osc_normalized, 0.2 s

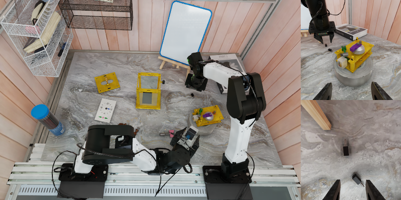R 439 -209 53, 30 -9 -95, -33 -94 -1, 34. L 145 -150 119, 80 -58 -16, -59 -81 0, 56. Camera -151 41 839, 54 -2 -84, 1 -100 2

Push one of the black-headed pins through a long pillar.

[0.000, -0.005, -0.011, 0.003, 0.006, -0.007, 0.27, 0.000, 0.000, 0.000, 0.000, 0.000, 0.000, -0.22]
